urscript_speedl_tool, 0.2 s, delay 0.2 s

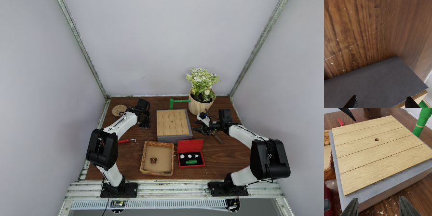R 215 725 461, -83 46 32, 36 0 93, 54. L -99 751 512, 23 89 40, 1 -41 91, 60. Camera 873, -1 76 65, 100 1 0

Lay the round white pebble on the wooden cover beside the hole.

speedl(in_tool([-0.009, -0.117, -0.071, 0.07, -0.95, -0.54]), a=5) # right
rq_move(132) # right
speedl(in_tool([0.070, 0.003, -0.135, -0.28, 0.18, 1.20]), a=5) # left
rq_move(89) # left
